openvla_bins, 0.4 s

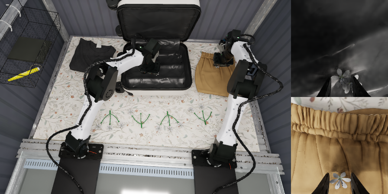R 424 -191 1034, 0 20 98, 100 6 -1, 34. L 47 -144 1007, 29 20 93, 93 19 -33, 34. Camera 862, 0 -47 -88

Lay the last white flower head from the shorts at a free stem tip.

128 129 129 128 128 128 72 128 128 128 128 128 128 93
